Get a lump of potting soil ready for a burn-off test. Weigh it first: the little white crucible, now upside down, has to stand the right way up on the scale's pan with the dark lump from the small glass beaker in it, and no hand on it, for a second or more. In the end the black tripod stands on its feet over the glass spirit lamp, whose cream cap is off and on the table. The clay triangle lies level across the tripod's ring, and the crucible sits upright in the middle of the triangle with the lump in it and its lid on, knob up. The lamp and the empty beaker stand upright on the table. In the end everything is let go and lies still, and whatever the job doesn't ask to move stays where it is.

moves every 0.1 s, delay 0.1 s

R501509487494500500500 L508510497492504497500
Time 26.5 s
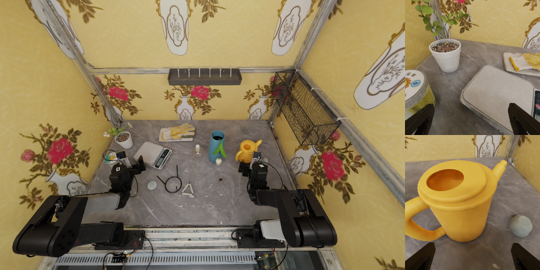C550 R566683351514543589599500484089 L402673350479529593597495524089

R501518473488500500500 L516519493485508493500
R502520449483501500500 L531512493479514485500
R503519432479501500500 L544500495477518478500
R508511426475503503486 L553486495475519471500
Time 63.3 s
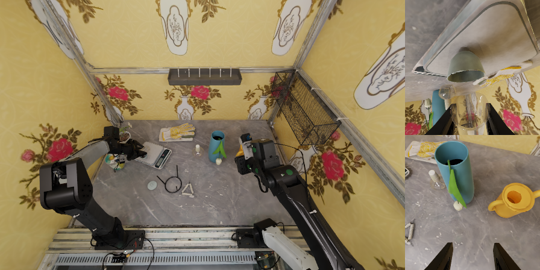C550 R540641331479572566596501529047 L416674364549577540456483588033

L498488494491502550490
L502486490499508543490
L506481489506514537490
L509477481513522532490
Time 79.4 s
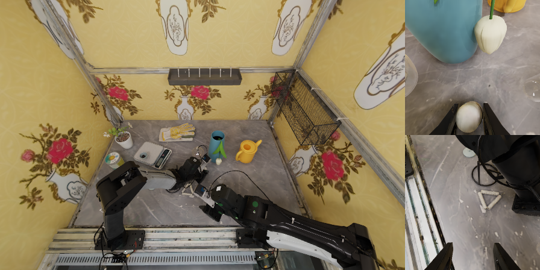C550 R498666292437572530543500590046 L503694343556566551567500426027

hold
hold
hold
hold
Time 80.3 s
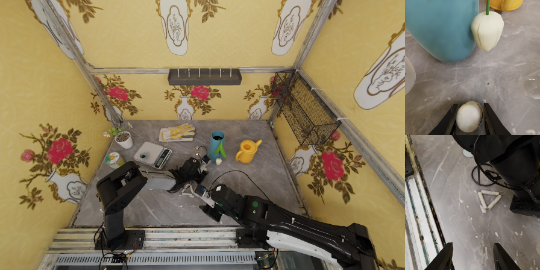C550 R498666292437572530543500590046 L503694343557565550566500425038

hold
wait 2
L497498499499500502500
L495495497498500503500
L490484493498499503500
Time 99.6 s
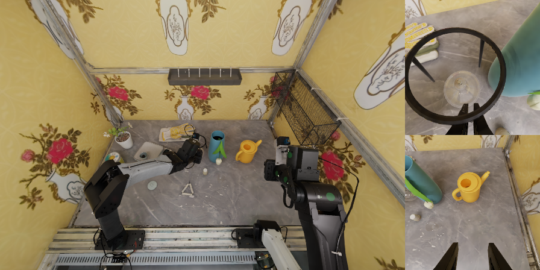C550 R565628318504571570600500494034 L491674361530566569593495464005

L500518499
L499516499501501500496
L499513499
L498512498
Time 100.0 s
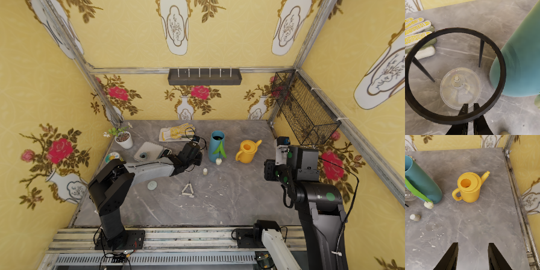C550 R565628318504571570600500494034 L491678362530565570593495464005

L497510497
L497509497
L497508497
L498507498
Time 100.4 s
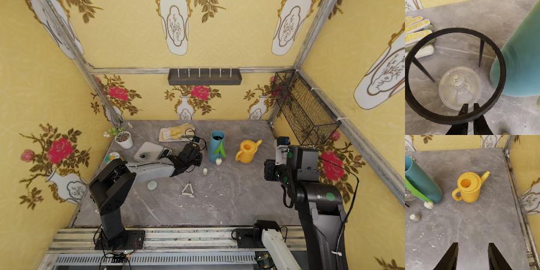C550 R565628318504571570600500494034 L491679362530565570593495464005

L497507497
L497508497
L498506497
L499503499
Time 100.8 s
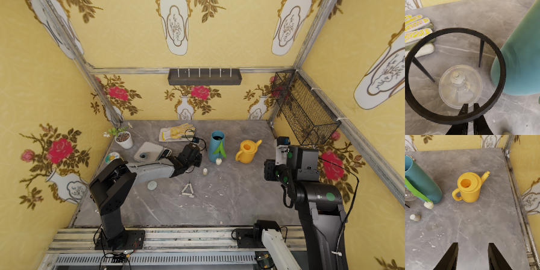C550 R565628318504571570600500494034 L491680361530565570593495464005

hold
hold
hold
hold
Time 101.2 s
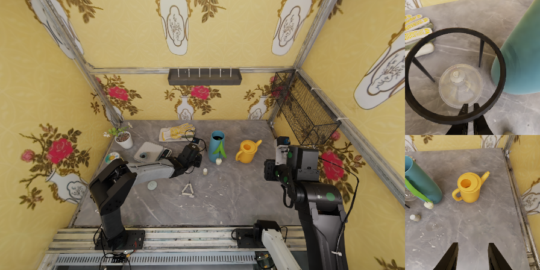C550 R565628318504571571600500494034 L491681361530565570593496464005

hold
L500500500499500500530
L500500500499500500530
L500501499499500501520
L499502498
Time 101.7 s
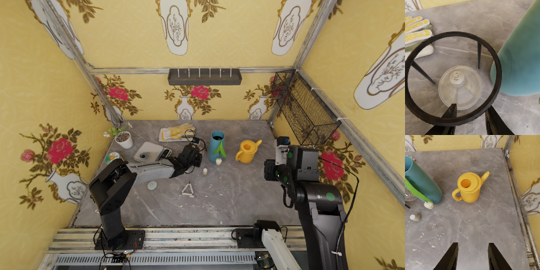C550 R565628318504571571600500494034 L491680361531564570593495463033

L499503498
L499502499
L496500495497500502500
L494497492497500503500
L490487483497500503500
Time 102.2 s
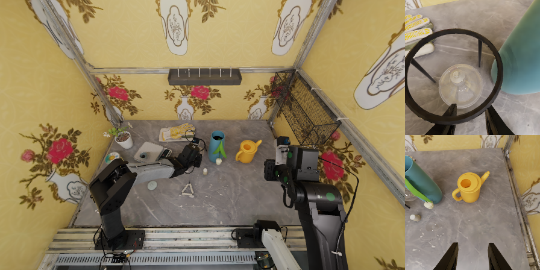C550 R565628318504571570600500494034 L491681361530566569593496464033

L487475475497501502500
L488466465496504502500
L490468458494507503500
L490485451491511506494
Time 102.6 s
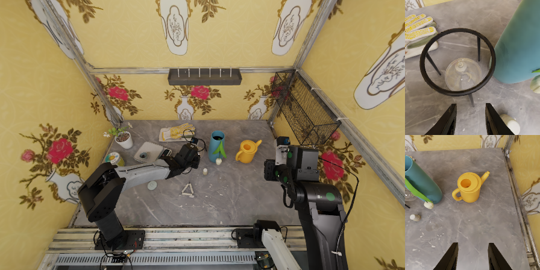C550 R565628318504571570600500494034 L488673355530567567592497462033

L489503445488514508494
L481517439488515509495
L476521437490514508500
L471524437492513507500
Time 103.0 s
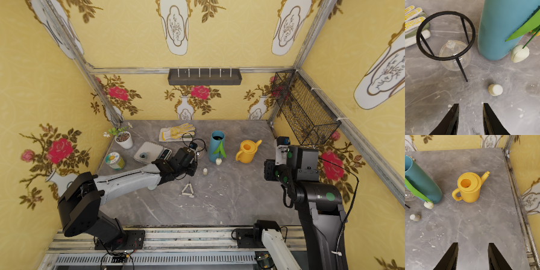C550 R565628318504571570600500494034 L485672340533574558587499451027

L471524441493511505500
L470527446494510504500
L470530450494509504500
L476525462496507503500
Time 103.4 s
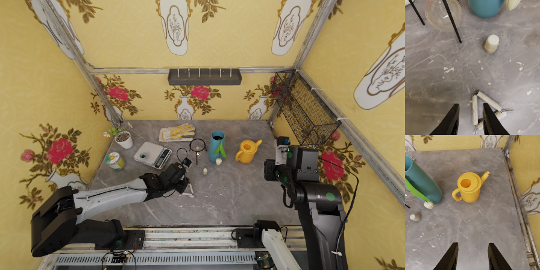C550 R565628318504571570600500494034 L475680322534581549582501443027

L483518472497505501500
L493508485499503499500
L499502492500503498500
L502499496500502498500
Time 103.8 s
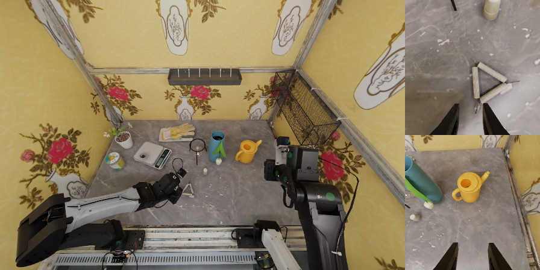C550 R565628318504571570600500494034 L469687314532584545579502439027

L502499496
L501499496
L501499496
L501499496
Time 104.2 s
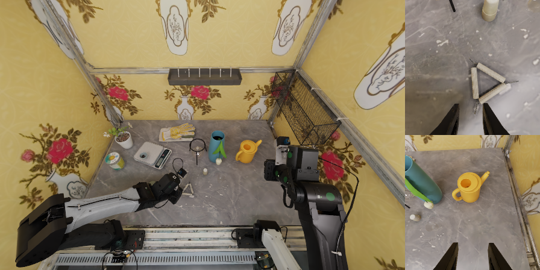C550 R565628318504571570600500494034 L469686314533583544579501439027

L500500497
L500501498
hold
hold
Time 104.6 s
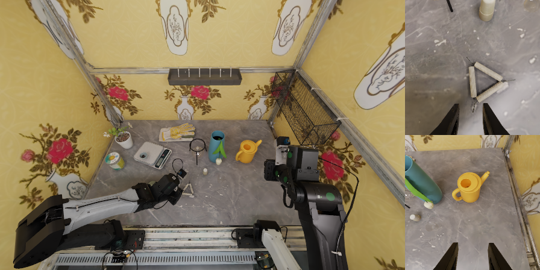C550 R565628318504571570600500494034 L470686313534583544578500438027

hold
L506502506501496499500
L512505512503493497500
L517514518502492497500
L519520522502491498500
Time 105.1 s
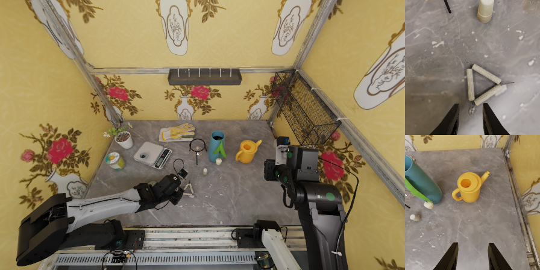C550 R565628318504571570600500494034 L472689314534583545579500439027

L516519521502492498500
L514514520502494498500
L510508517503495498500
L506506514502496499500
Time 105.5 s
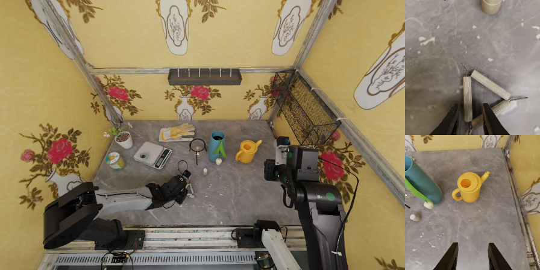C550 R565628318504571570600500494034 L474697316532584544581500442027

L504503511502496499500
L502501509501497500500
L501500508501497500500
L500500508501497500500
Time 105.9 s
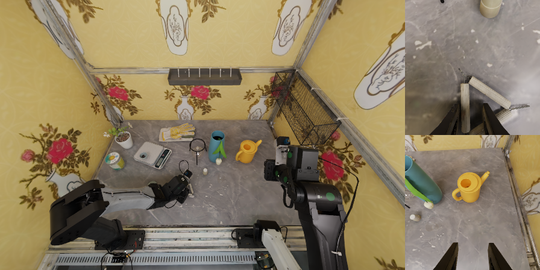C550 R565628318504571570600500494034 L476698317533583545581500442027

L500500508501497500500
L500500507500497501500
L500500507500497501500
L499499506
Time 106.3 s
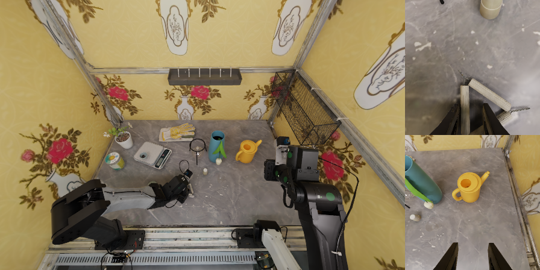C550 R565628318504571570600500494034 L476698318533583546582500442027

L497501503
L496502500
L497502499
L498502499
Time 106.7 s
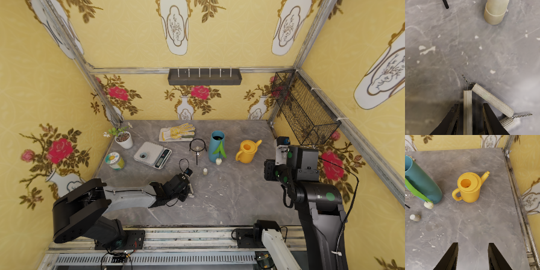C550 R565628318504571570600500494034 L476697319531583547583500444027

hold
hold
hold
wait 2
L501499500500500500473
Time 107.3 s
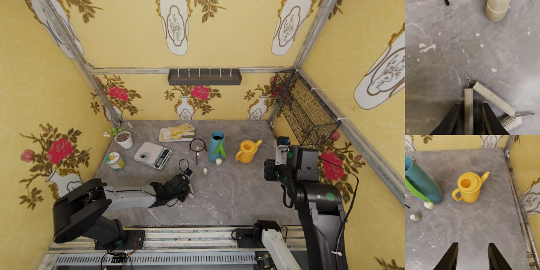C550 R565628318504571570600500494034 L476698319531583546583500444027

L501499500500500500473
L501500500500500499491
L501500500500500499491
L501499500501500499491
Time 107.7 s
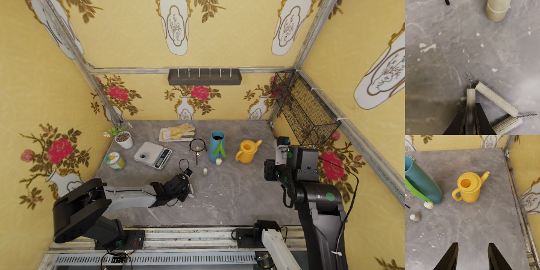C550 R565628318504571570600500494034 L476698319531583546583501444009

L497497497499500501491
L494495495498500503491
L492482494497500504491
L491469493497501504491
L495452499497501502491
L499443504
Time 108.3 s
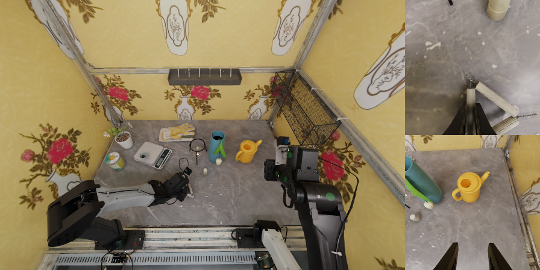C550 R565628318504571570600500494034 L474692319528585544583502444009

L502440515498502500491
L504440521497503499491
L506445532497504499491
L510449540498505498491
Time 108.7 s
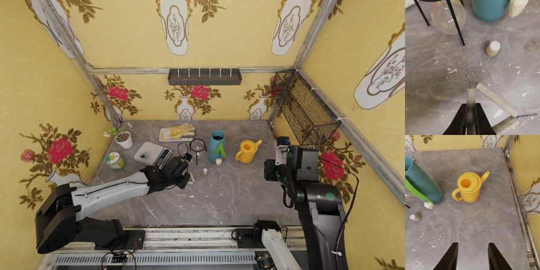C550 R565628318504571570600500494034 L477671328531583547585499447009

L514465549499506499491
L515477554499506500491
L517490559500506499491
L519495563502507498491
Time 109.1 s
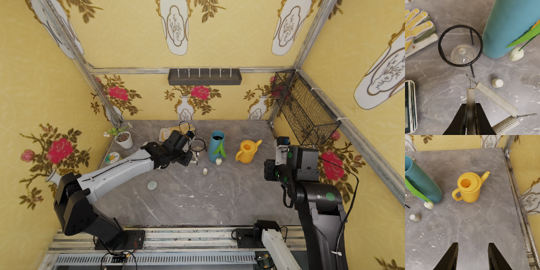C550 R565628318504571570600500494034 L481657348533580550585497448009

L518506559503507497491
L518514555503506497491
L514516537503506498491
L512513525503505498491
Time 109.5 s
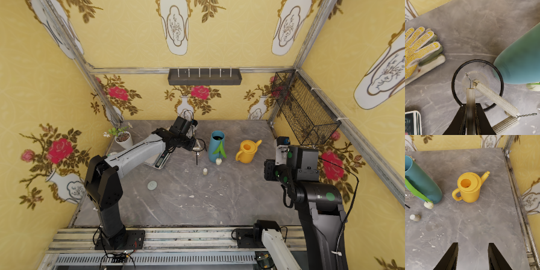C550 R565628318504571570600500494034 L484661369534580550585497448009

L510502511503505498491
L510493507504505497491
L510490505504504496491
L509492504503504497491
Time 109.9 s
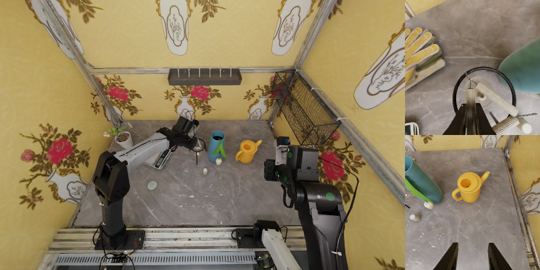C550 R565628318504571570600500494034 L485665372533580550585498447009

L508493503502504497491
L507493503502504497491
L506495502502503498491
L504498502
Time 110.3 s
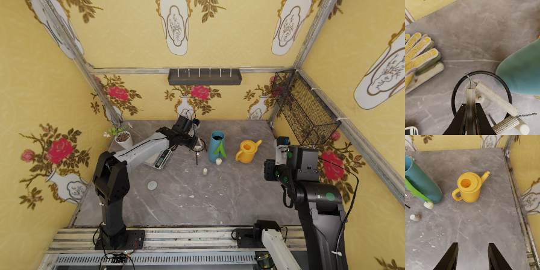C550 R565628318504571570600500494034 L487664373536579550583497445009

L502499501
hold
hold
hold
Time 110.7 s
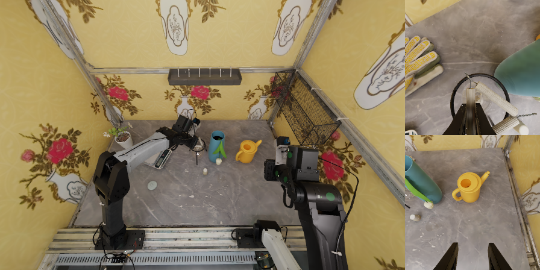C550 R565628318504571570600500494034 L487663373537578550582497444009

hold
L500501501
L500502502
L500504503500499500491
L500505503500498500491
L499507503
L499507504500497499491
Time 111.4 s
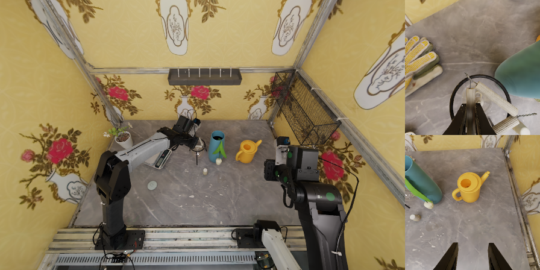C550 R565628318504571570600500494034 L488664374537578550582497444009

L499509503500497500491
L498511503500496500491
L497513501499496500491
L496514500498496500491
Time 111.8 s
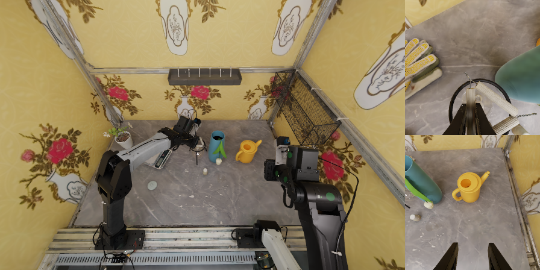C550 R565628318504571570600500494034 L489665376538576552583497444009

L495516498497497501491
L494517497497497502491
L494515496497497502491
L494513496497497502491
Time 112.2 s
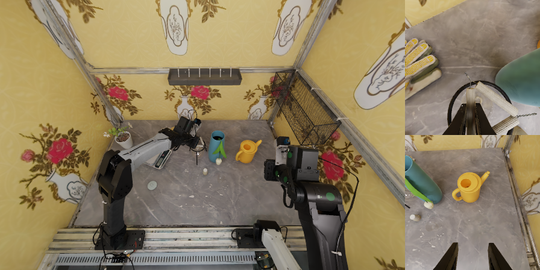C550 R565628318504571570600500494034 L489666376538576552583496444009

L494511497498497502491
L494511497498497502491
L494511497498498502491
L495509497498498502491
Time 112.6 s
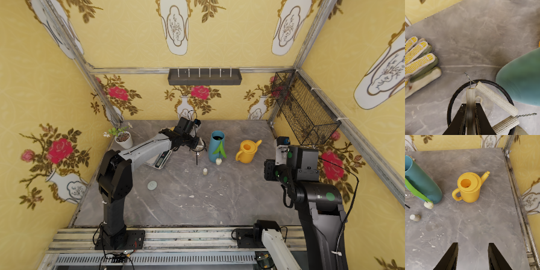C550 R565628318504571570600500494034 L489667376538577552583496445009

L497505498
L498502499
L499502499
hold
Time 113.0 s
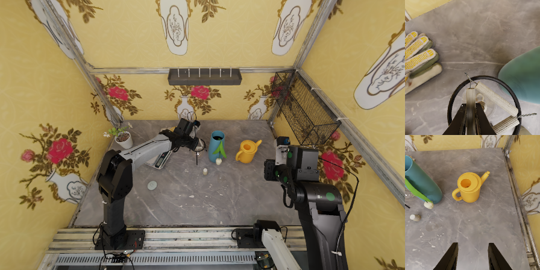C550 R565628318504571570600500494034 L488669375536578551584496446009

hold
hold
L500500499500500500514
L500500499500500500512
L500500499500500500510
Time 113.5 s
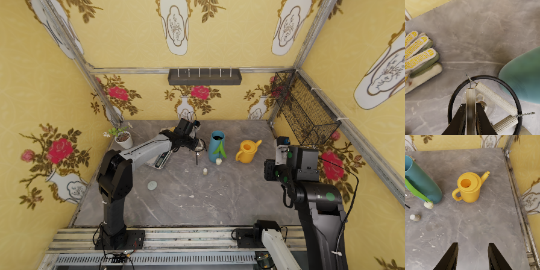C550 R565628318504571570600500494034 L487669375536578551584497447015

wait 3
L499496498499500500500
L498493496498500501500
L496481493
L494468490498500501500
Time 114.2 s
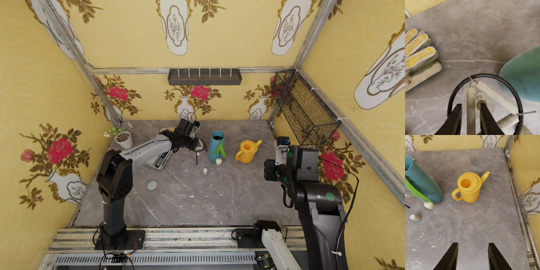C550 R565628318504571570600500494034 L487670374535579550585497447020

L489453488
L485442485502499499500
L473443484504495498500
L464450486504492498500
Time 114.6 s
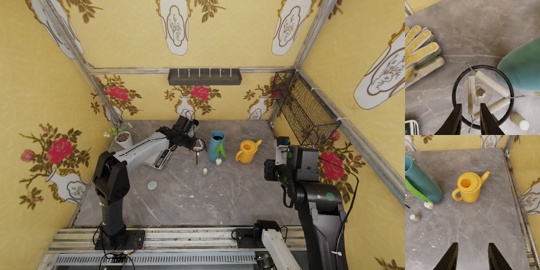C550 R565628318504571570600500494034 L484663371533581549585497447020

L449468486502488500517
L437487485500486502517
L430498483498485502532
L428499482498486501524
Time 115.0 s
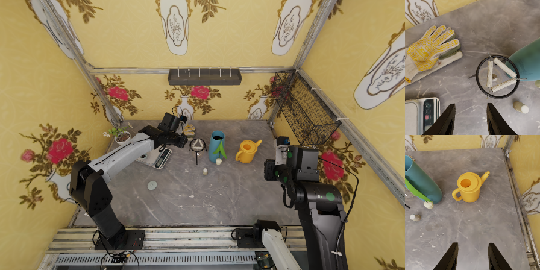C550 R565628318504571570600500494034 L469654367528579554590498457042

L430495484500486500517
L432494485502487500506
L435498486502488500500
L437502488502489500500
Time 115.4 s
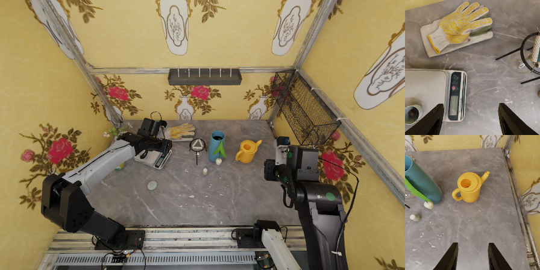C550 R565628318504571570600500494034 L445657361517582555596498473065

L439507489503489500500
L441511490503490500500
L446516490503491500500
L451518492503492500500
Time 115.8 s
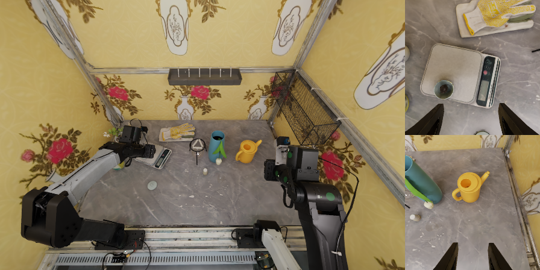C550 R565628318504571570600500494034 L420665355505583555600500492065

L466516493502495500500
L479511494502497500500
L493500499503501500500
L499494502504502499500
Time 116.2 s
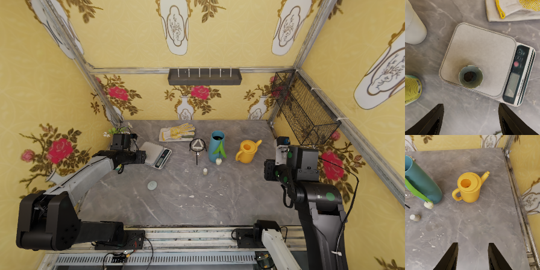C550 R565628318504571570600500494034 L411672352499585553600501500065

L501490503504502499500
L501490502504502499500
L501491501503502499500
L501491501503502499500
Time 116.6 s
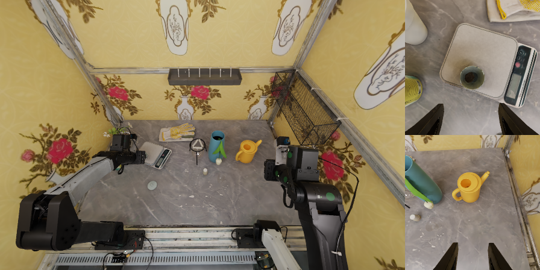C550 R565628318504571570600500494034 L410672352499584554600501500065

L501493500
L501496500
hold
hold
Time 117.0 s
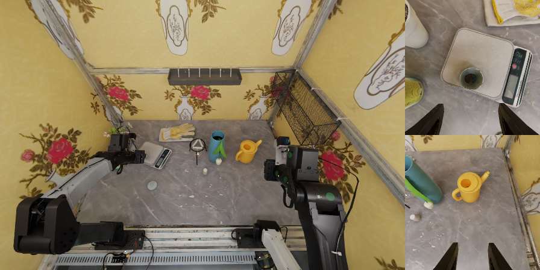C550 R565628318504571570600500494034 L411670352501583556600500499065

hold
hold
L500504508501500500500
L500508517503500500500
L500520524
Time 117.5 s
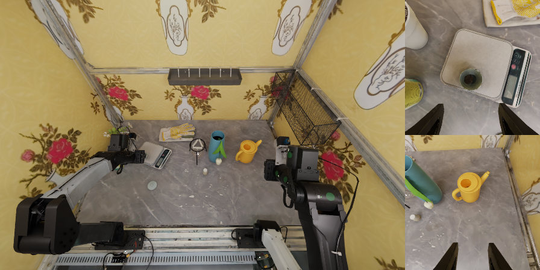C550 R565628318504571570600500494034 L411670353501582557600500498065

L500531528
L500534524
L500531519499500500500
L500522513
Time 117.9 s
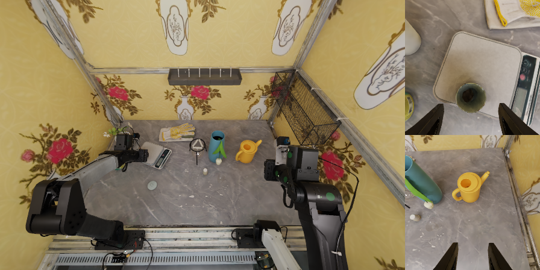C550 R565628318504571570600500494034 L411679359501582557600500498065

L500516509499500500500
L500510505
L500508503
L500507501
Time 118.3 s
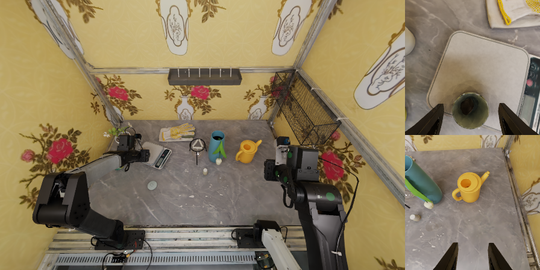C550 R565628318504571570600500494034 L411682362501582557600500498065

L500507501
L500507501
L500507500
L500506500
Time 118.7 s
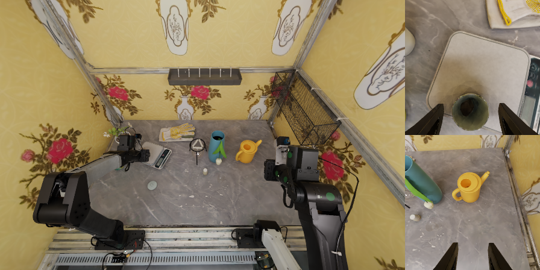C550 R565628318504571570600500494034 L411683362501582557600500498065

L500503501
hold
hold
hold
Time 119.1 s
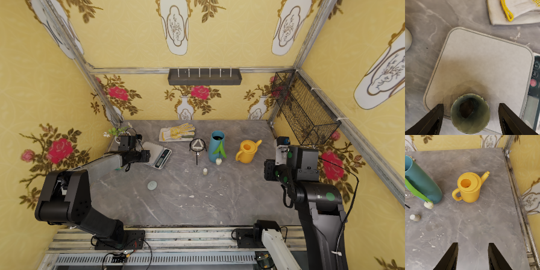C550 R565628318504571570600500494034 L411684362501583556600500498065

hold
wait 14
L500500500500500500460
L500500500500500500460
L500500500500500500460
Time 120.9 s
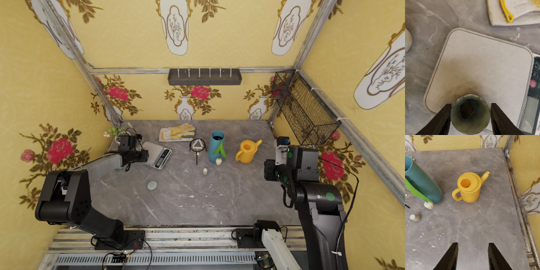C550 R565628318504571570600500494034 L411684362501583556600500498045

L500500499500500500460
L500500499500500500460
L500500499500500500460
L500497496498500500490
